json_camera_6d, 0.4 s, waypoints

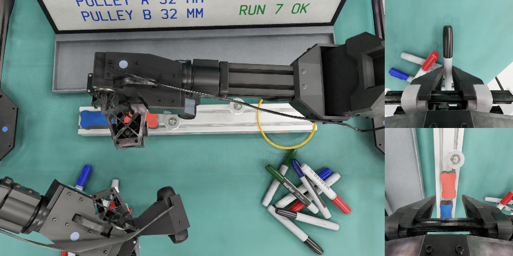R -108 -26 599, 0 20 98, 9 98 -20, 52. L -143 197 618, -14 21 97, 33 93 -16, 12. Camera 681, -1 -20 -98
{"right": {"position": [-0.108, -0.026, 0.599], "rotation": [0.996, -0.088, 0.017, 0.090, 0.976, -0.197], "gripper": 0.052}, "left": {"position": [-0.143, 0.197, 0.618], "rotation": [0.933, -0.294, 0.205, 0.328, 0.931, -0.157], "gripper": 0.012}}

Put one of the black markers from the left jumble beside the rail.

{"right": {"position": [-0.108, -0.027, 0.600], "rotation": [0.996, -0.088, 0.017, 0.089, 0.976, -0.196], "gripper": 0.052}, "left": {"position": [-0.139, 0.188, 0.575], "rotation": [0.947, -0.315, 0.063, 0.321, 0.931, -0.175], "gripper": 0.000}}
